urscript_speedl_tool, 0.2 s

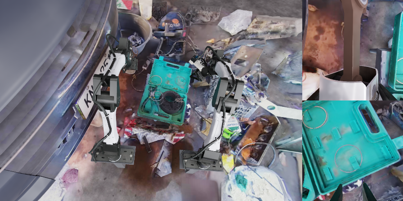R 269 870 674, -56 76 35, 61 8 79, 25. L -123 833 706, 10 89 45, 99 -7 -8, 69. Camera 1276, 1 87 49, 100 -1 0

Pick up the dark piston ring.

speedl(in_tool([0.009, 0.081, 0.122, 0.25, 0.09, -0.34]), a=5) # right
rq_move(187) # right
speedl(in_tool([-0.048, 0.002, 0.093, 0.05, -0.04, -0.12]), a=5) # left
rq_move(175) # left
